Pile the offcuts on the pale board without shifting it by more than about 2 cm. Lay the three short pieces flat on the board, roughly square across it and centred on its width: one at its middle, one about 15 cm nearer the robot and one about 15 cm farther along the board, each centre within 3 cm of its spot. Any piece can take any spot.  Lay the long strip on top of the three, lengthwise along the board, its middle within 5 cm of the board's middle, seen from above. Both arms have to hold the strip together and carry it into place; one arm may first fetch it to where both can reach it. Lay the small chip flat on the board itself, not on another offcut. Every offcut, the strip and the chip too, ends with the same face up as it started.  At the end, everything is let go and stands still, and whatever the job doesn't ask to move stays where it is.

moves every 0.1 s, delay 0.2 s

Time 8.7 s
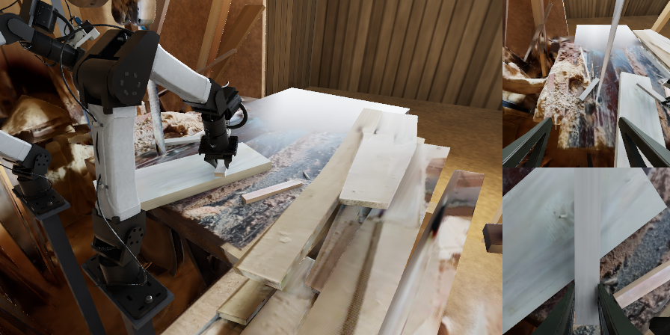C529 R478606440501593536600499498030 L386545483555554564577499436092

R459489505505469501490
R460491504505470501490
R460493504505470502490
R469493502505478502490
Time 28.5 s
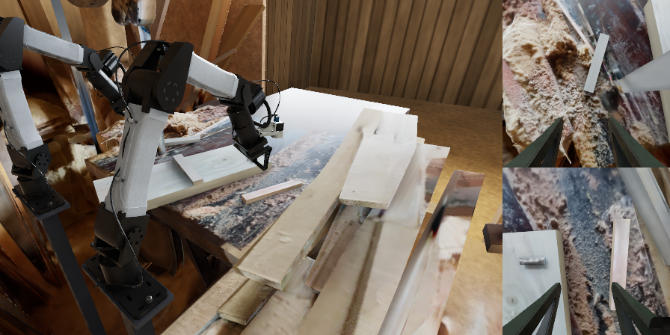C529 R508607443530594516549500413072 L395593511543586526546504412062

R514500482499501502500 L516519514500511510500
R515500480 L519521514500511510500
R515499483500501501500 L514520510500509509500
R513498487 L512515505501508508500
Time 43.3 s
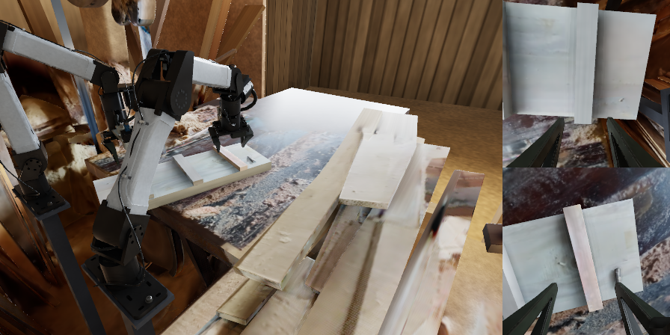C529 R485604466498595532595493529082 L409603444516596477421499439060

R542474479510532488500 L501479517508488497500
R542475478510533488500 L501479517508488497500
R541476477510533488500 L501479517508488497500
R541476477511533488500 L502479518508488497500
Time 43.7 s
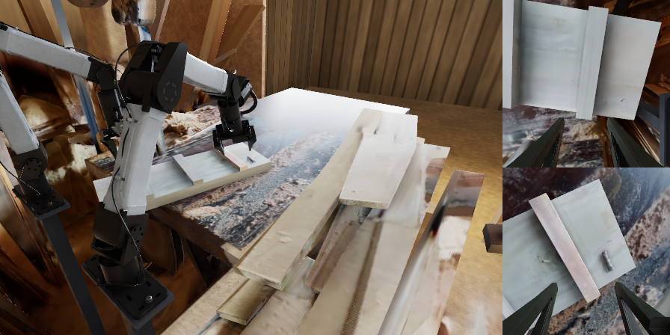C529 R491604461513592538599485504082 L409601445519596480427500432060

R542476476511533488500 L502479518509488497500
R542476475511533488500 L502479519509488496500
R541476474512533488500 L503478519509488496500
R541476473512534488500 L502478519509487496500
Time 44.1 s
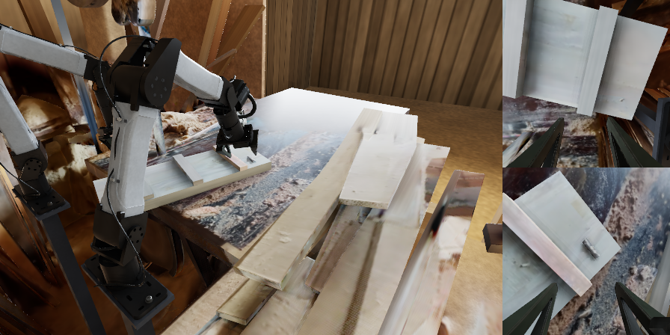C529 R497604456528588539595479478082 L409599447521597484433502426060

R540476472512534488500 L502478519509487496500
R540477471512534487500 L502477519510487496500
R539478470513534487500 L502478519509487496500
R539479469513534486500 L502478519509487496500
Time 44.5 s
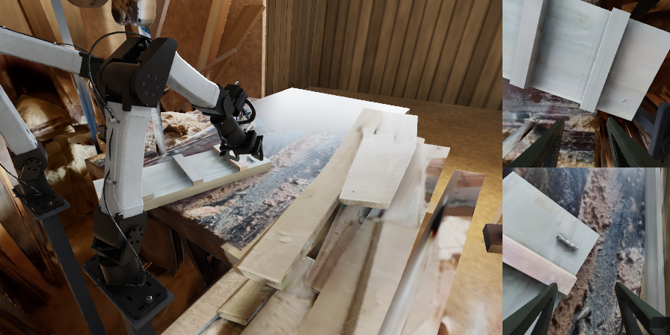C529 R502606450543582537585476454082 L409597448523597489440505420060

R538479468513534486500 L502478519509487496500
R537480467513534486500 L502477519510487495500
R536479466514534486500 L502477519510487495500
R536479465514534486500 L501477518510487496500
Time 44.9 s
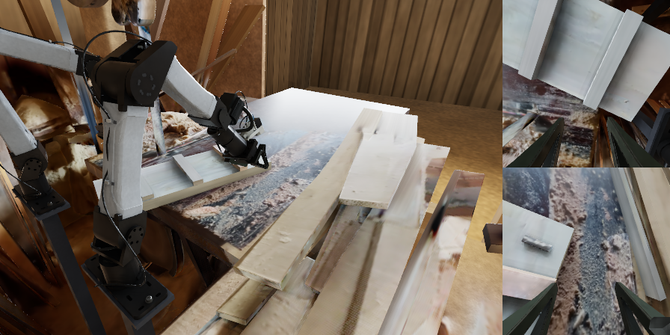C529 R507608443558575531569475433082 L409595450525597494449508414060

R535479464514534485500 L501478517509487496500
R535480464514534485500 L501478518509487496500
R534482463514534485500 L501477517509488496500
R533484462514534485500 L501476517509488496500
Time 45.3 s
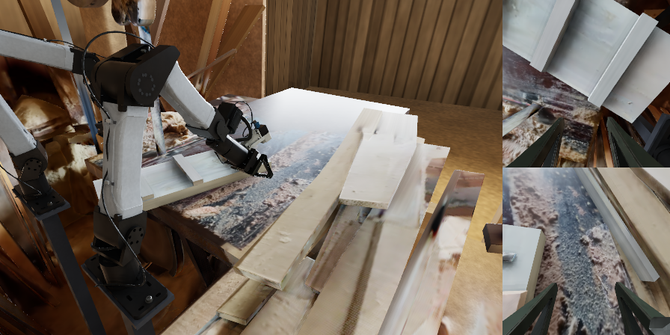C529 R512610436570568522549477416082 L409594452527596500458511410060

R531489460514534485500 L502475517510488495500
R530493459513533485500 L502475517510487495500
R525493466509527488500 L502476516509490495500
R523492468507525489500 L501477516509491496500
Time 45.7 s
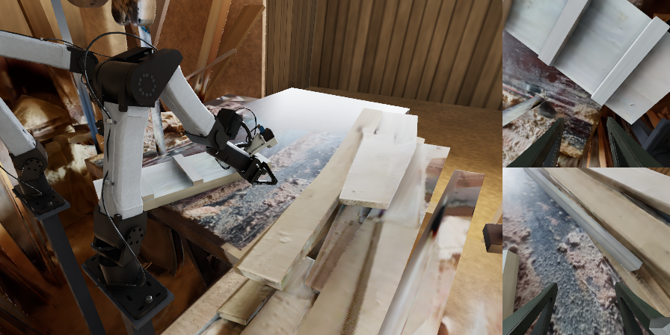C529 R517610429580559511524485404082 L409592454527596505467514407060

R523490471508524488500 L502477515509491496500
R523491471508523488500 L502476515509492495500
R520491473506520489500 L503476514509493495500
R519489475506518490500 L502477514509494495500
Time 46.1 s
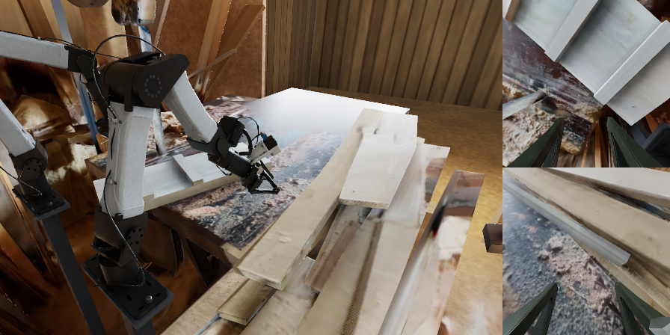C529 R519612423584554502508490401082 L408592455527596508473516405060

R518488477506517490500 L502477514508494496500
R518489477505517490500 L502477513508494496500
R517490478505516490500 L502478513508494496500
R517490478505516490500 L501478513508494496500
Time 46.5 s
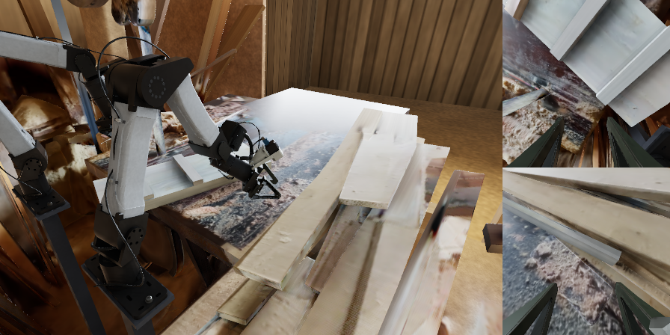C529 R521613420585552496499494400082 L409591456528596510477517404060

R517490478504516491500 L501478513508495496500
R516488480503514492500 L501478512508496496500
R515487483503512492500 L502478512508496496500
R514485485502510492500 L502479512508497496500
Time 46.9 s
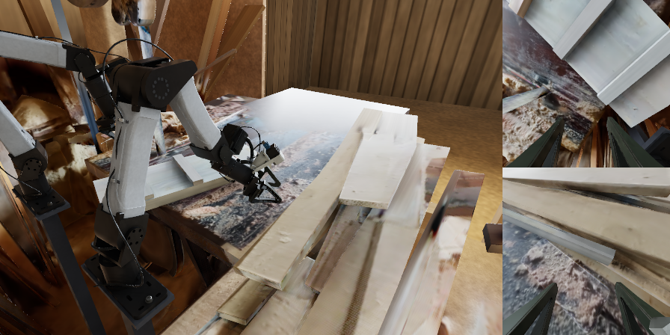C529 R522615418586550492492497400082 L408590456527596512479518404060

R514486486501509493500 L502479511508497496500
R513486486501509493500 L502479511508497496500
R513486487501509493500 L501483509506498497500
R511487489501508493500 L500490506503498499500
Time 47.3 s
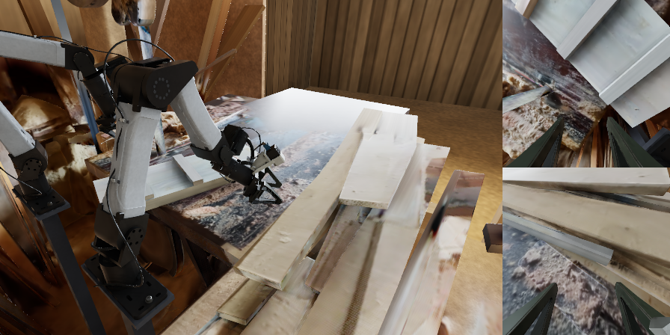C529 R523614417586549490490497400082 L409588458529594516481522404060

R508489495501505495500 L499497502
R505492498501503497500 L498500501
R504494501 L498501500
R503495503 L498501499
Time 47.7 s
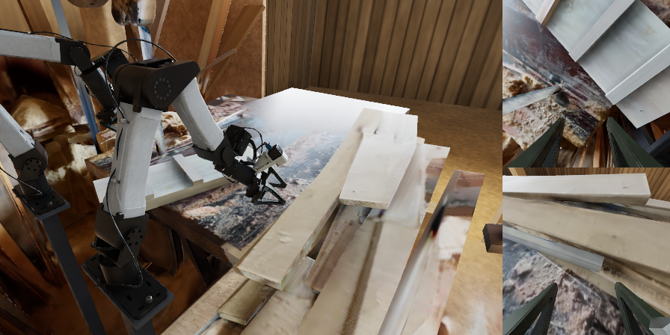C529 R525612413588545485484498401082 L409585459531593519483525405060

R502496503
R501498502
hold
hold
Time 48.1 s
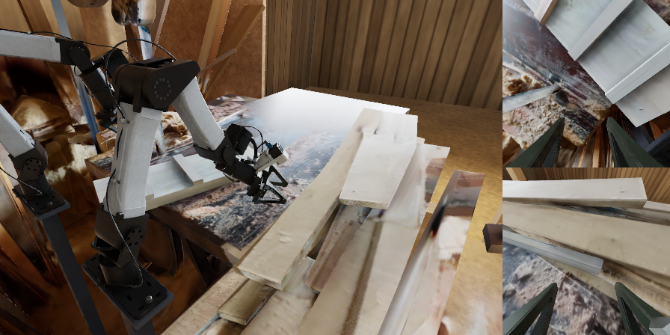C529 R525611414588544485483499401082 L409585459530593519483525405060

hold
R504510500
R507521499501500499500
R513528497
R515532494496499503500
R516522493495498504500
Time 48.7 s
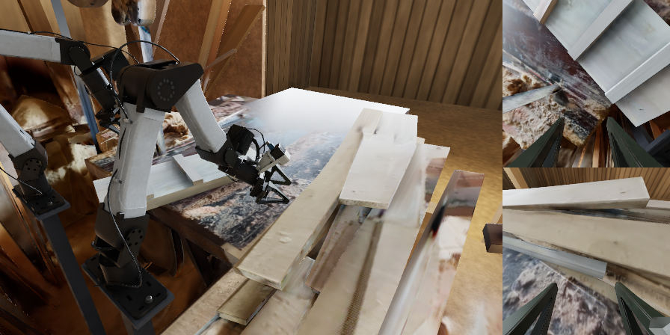C529 R529614414590542485481505402082 L409585459530594519483525405060

R517512497497497503500
R515506501498497502500
R513507502498497503500
R507508502497497503500
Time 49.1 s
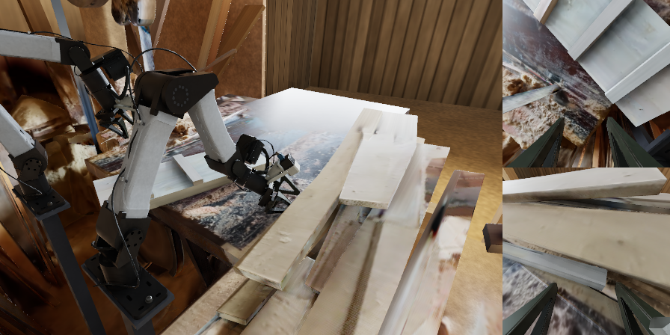C529 R535617411589542483480503402082 L409585459530594519483525405060

R504506501498497502500
R504505505498497501500
R506505509498498501500
R506505515498498501500
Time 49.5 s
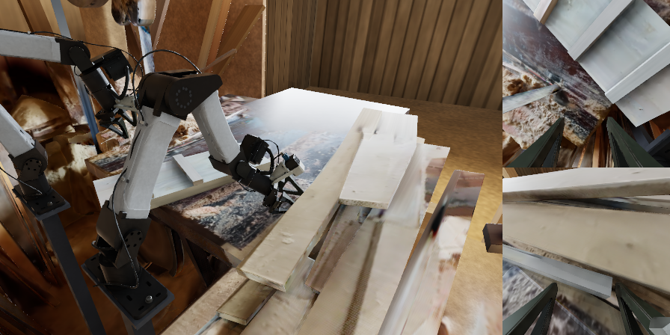C529 R536618412589543484481502402082 L409585459530594519483525405060

R504505519498498502500
R502504524
R501503527
R499502525
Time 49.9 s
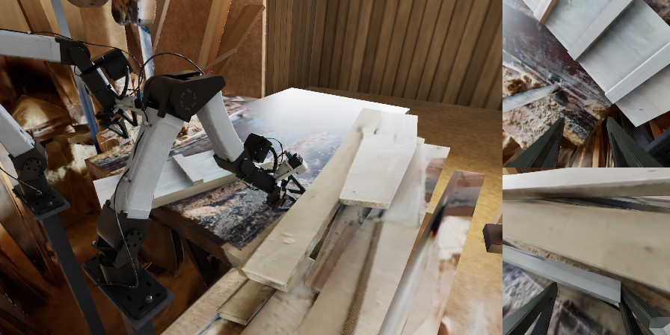C529 R539619416588544483481500402082 L409585459530594519483525405060

R496505521
R495507518
R495508516
R494508516
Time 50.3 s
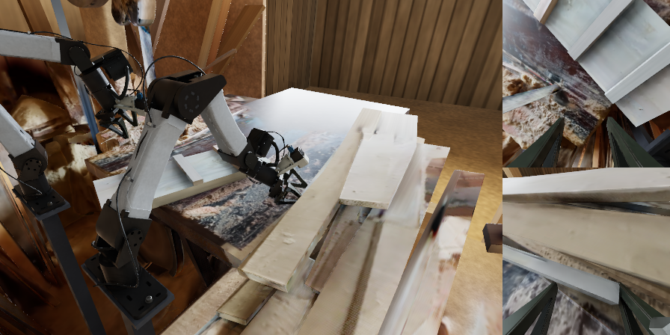C529 R541618422588544483481501402082 L409585459530594519483525405060

R494508513
R494508510
R494508507
R492508503
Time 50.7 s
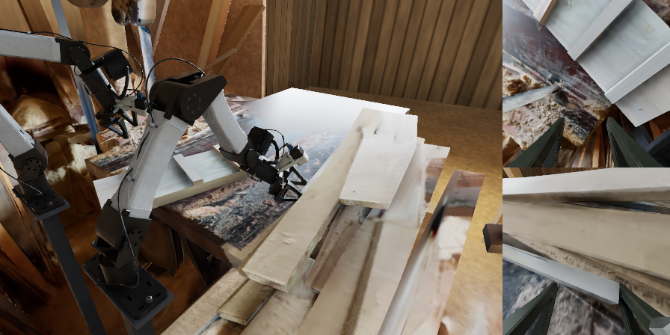C529 R541617424589543483481501402082 L409585459530594519483525405060

R490508501
R490508497
R491508496
R491508496
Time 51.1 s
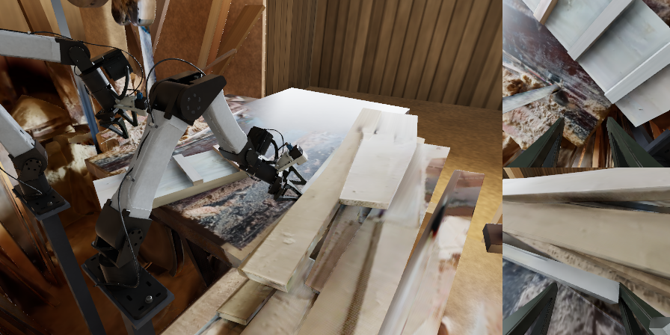C529 R540618425589543484481501402082 L409585459530594519483525405060

R492506498
R493505498
R493505498
R493505498
R494503500
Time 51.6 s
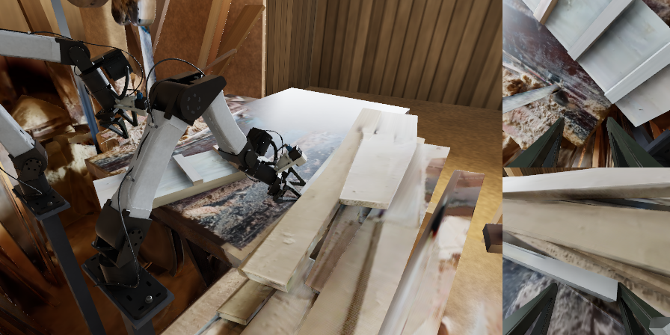C529 R539619424588544483481500402082 L409585459530594519483525405060

R497501501
hold
hold
hold
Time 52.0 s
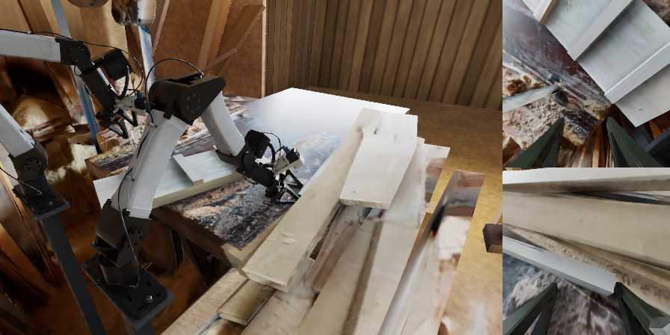C529 R538620424588544484482499402082 L409585459530594519483525405060

R500498501
R500498500
R500498500
R501497500
R501497501
R501497501
R499495499500497499500
R496493498500495499500
R502497498498494500500
R509502499497495501500
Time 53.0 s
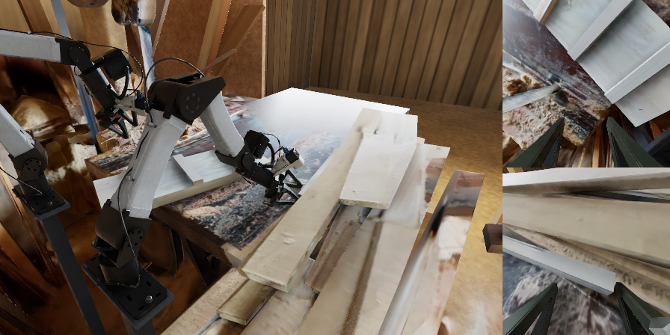C529 R537619424589544487484502401082 L409585459530594519483525405060

R513505499496496502500
R514506496496498502500
R512506496497499502500
R508506499497499501500
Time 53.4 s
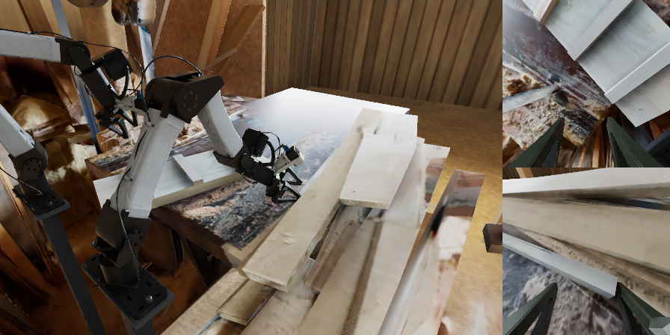C529 R539618424590544490488502401082 L409585459530594519483525405060

R506505501
R506505500
R507505503
R509505506
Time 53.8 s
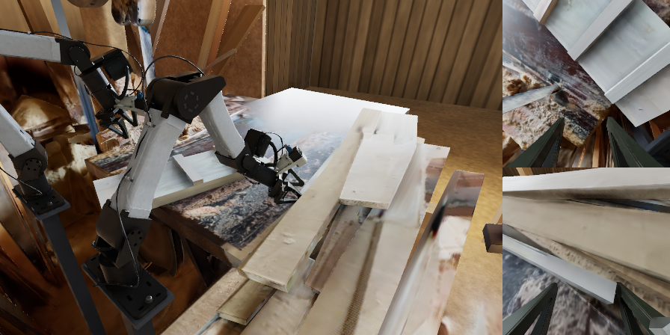C529 R540618424589544491489501401082 L409585459530594519483525405060

R506506507498497502500
R502510506497494504500
R498512507497490505500
R496511508498487506500
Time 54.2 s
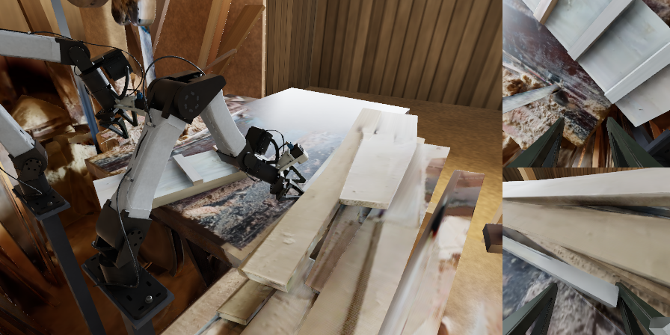C529 R541617426590543492491501400082 L409585459530594519483525405060

R491511508497484507500
R489508508497481508500
R489501509498479507500
R488498510499477507500
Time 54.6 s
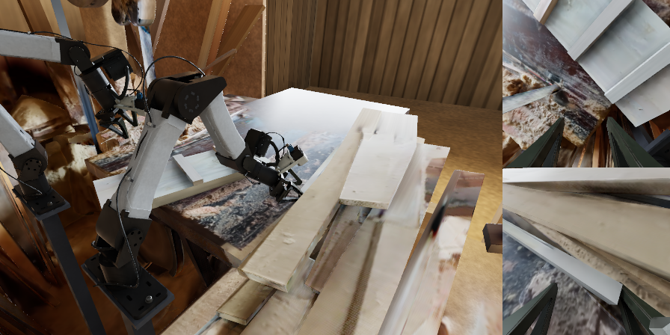C529 R539620428587548503504499400082 L409585459530594519483525405060

R487499510498476507500
R486500510498476507500
R489500508498481505500
R489500508498482504500
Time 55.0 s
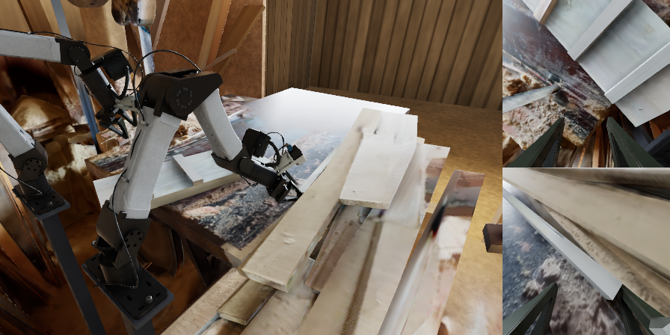C529 R536620430582554520524500403082 L409585459530594519483525405060

R489501508498481504500
R489501506498482504500
R489500506498482505500
R488500506498481505500
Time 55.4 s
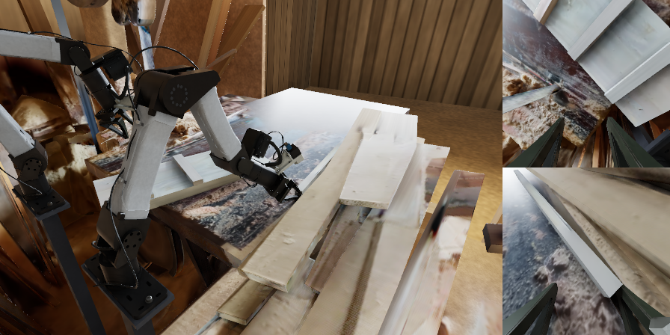C529 R533620431575558531539499408082 L409585459530594519483525405060

R490500505498485504500
R492501504499490502500
R494502503499494502500
R495502501499496502500
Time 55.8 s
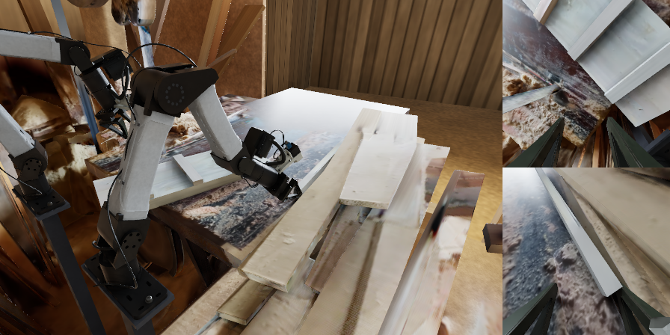C529 R532619432569560539550499413082 L409585459530594519483525405060

R496501500500496501500
R496501500500497501500
R497501499
hold
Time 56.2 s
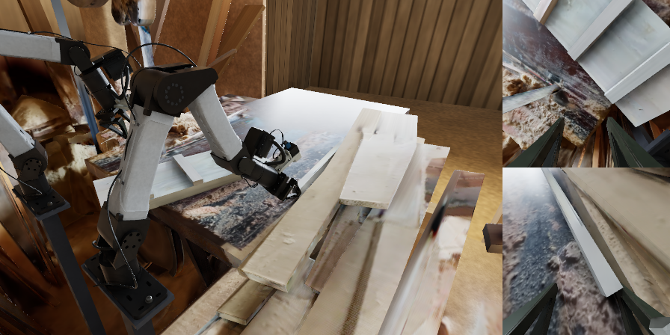C529 R531619432567561541553500415082 L409585459530594519483525405060

hold
hold
hold
R502500504499497501500
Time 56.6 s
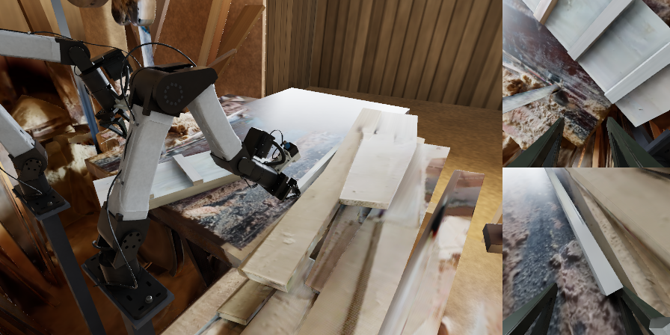C529 R530619433567561542554500416082 L409585459530594519483525405060

R504500509498494501500
R505498515498489502500
R507494520499486501500
R510494530499482501500
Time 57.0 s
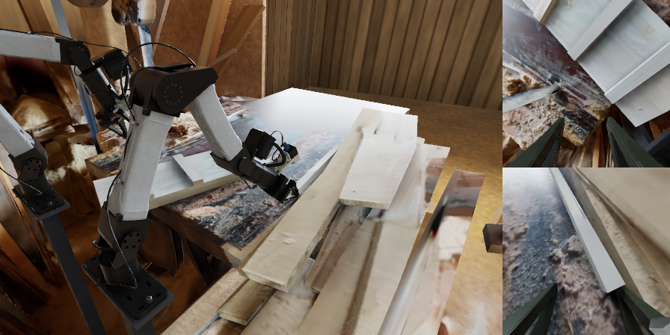C529 R529621433563565543557499418082 L409585459530594519483525405060

R512497537498479502500
R517500545499484501500
R519505546499490501500
R519508543499495501500
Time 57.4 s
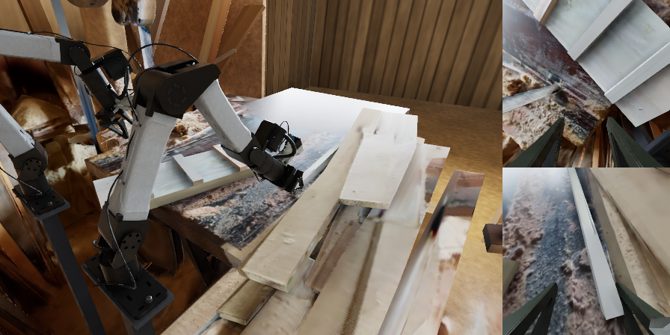C529 R533617442553566552570499429082 L409585459530594519483525405060

R520508543
R519508545
R519508545
R518509541
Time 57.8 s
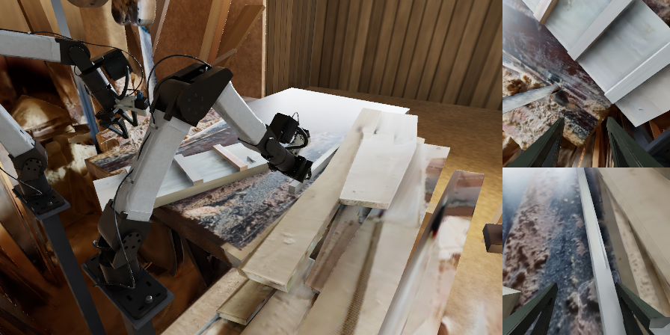C529 R541616454551567554573500432082 L409585459530594519483525405060

R516510537
R513511532
R511512527
R507513519
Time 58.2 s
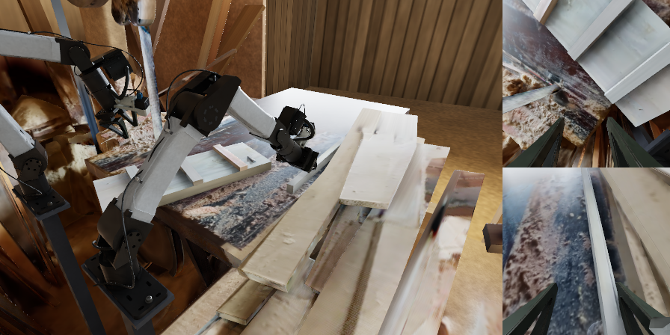C529 R547615465550567555574500433082 L409585459530594519483525405060

R505514517
R504514516
R504514516
R503514515
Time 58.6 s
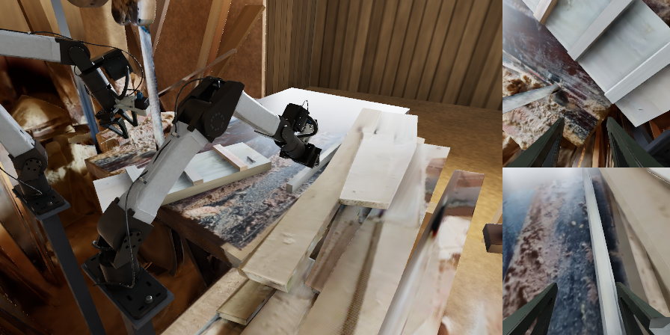C529 R549615469550567555575500433082 L409585459530594519483525405060

R503515514
R503516514
R503516514
R501516511
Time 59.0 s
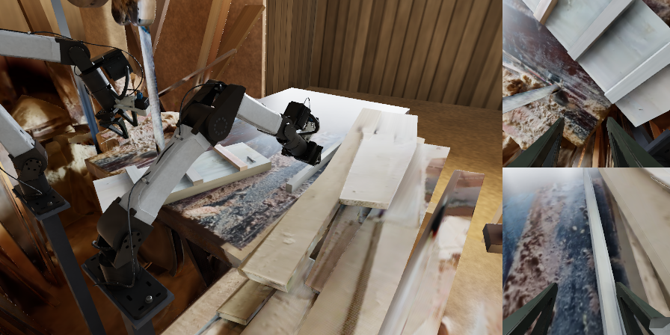C529 R551614472550566556574500433082 L409585459530594519483525405060

R500516509
R499516507
R498516507
R498516506
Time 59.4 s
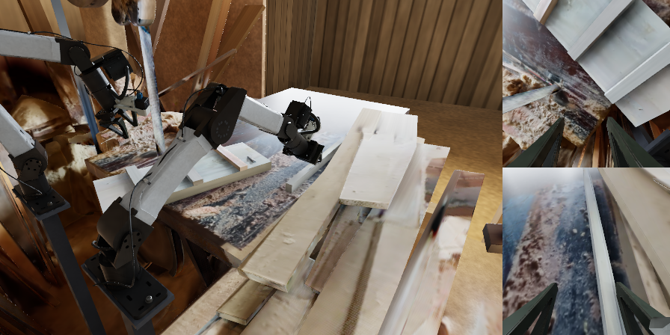C529 R552614474550566556574500433082 L409585459530594519483525405060

R498517506
R497515505
R497512503
R498506502
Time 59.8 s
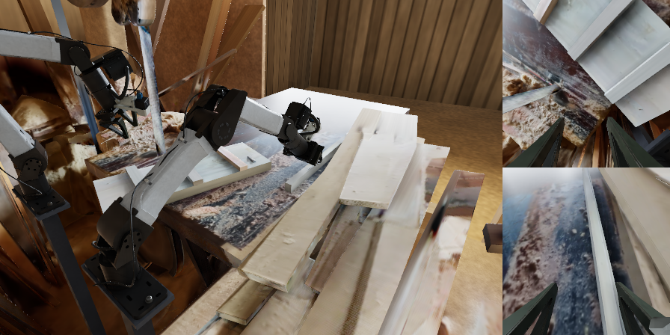C529 R552617475551567554574499432082 L409585459530594519483525405060

hold
R502497500
R502497500
R501497500
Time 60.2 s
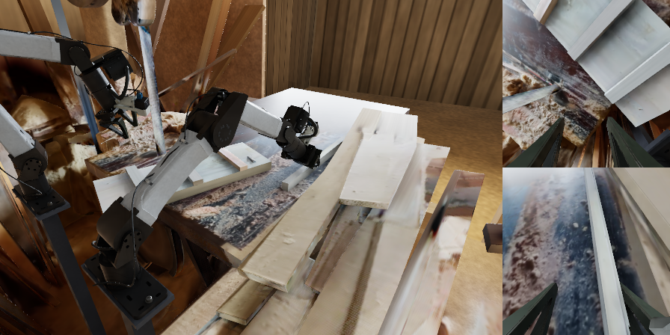C529 R551619475550568554573500432082 L409585459530594519483525405060

hold
hold
hold
R501499499501500500460 L500500500501500500490
R501499499501500500460 L500500500500500500490
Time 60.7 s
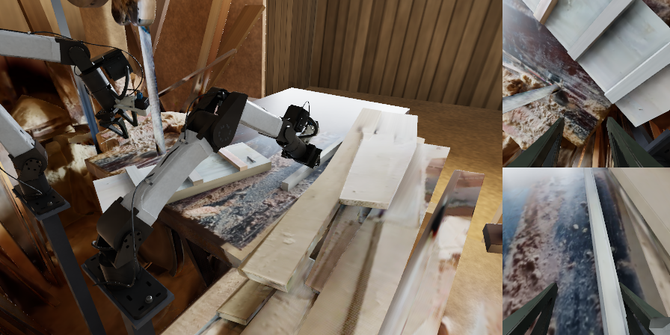C529 R551619475550568554573500432082 L409585459530594519483525405060

R500500500500499500460 L500500501500500500495
R500500500500499500460
R500499500501499500469
R500500500501499500480
